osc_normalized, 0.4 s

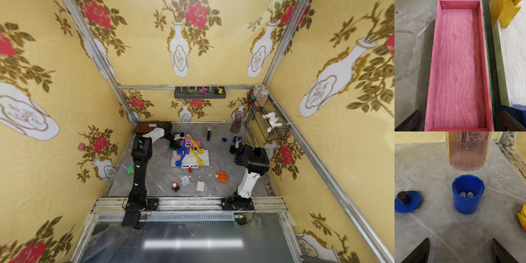R 430 -385 31, 86 -10 -51, -12 -99 0, 71. L 455 95 46, 1 -66 -75, -100 -2 0, 86. Camera -134 -53 893, 65 0 -76, 0 -100 -1

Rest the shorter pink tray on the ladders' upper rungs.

[0.057, -0.014, -0.011, 0.002, -0.012, -0.055, -0.48, 0.000, 0.000, 0.000, 0.000, 0.000, 0.000, -0.83]
